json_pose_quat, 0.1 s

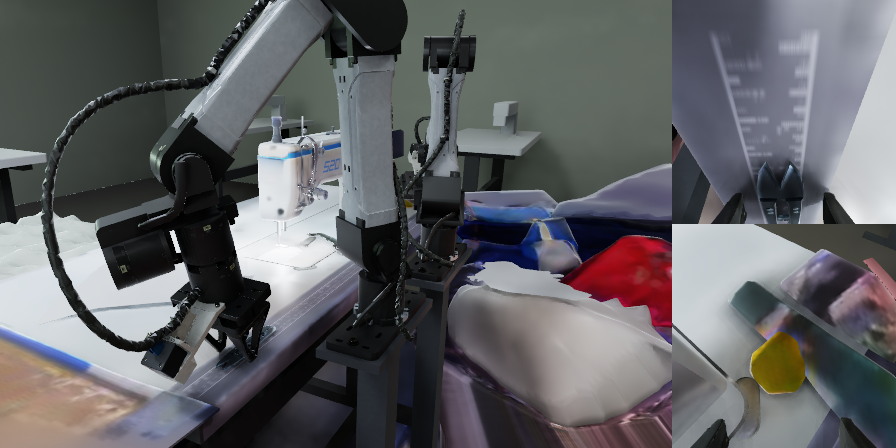R 180 -539 42, 53 -63 -57, -77 -64 0, 63. L 136 277 14, 1 -27 -96, 100 0 1, 46. Camera -224 713 332, 44 -86 -27, -89 -46 1
{"right": {"position": [0.180, -0.539, 0.042], "rotation": [0.193, 0.803, -0.375, 0.420], "gripper": 0.063}, "left": {"position": [0.136, 0.277, 0.014], "rotation": [0.102, 0.701, 0.700, -0.092], "gripper": 0.046}}

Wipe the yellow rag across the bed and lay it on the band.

{"right": {"position": [0.182, -0.545, 0.049], "rotation": [0.198, 0.797, -0.373, 0.432], "gripper": 0.064}, "left": {"position": [0.131, 0.274, 0.015], "rotation": [0.106, 0.699, 0.699, -0.107]}}
